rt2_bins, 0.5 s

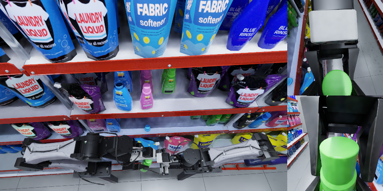R -15 4 259, 1 100 2, 100 -1 3, 46. L -12 2 294, -9 -74 -66, -99 10 3, 49. Camera -136 -3 969, 54 1 -84, -3 -100 -3

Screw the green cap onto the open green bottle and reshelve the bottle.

0 129 128 127 127 126 73 250 128 128 128 129 127 195 118
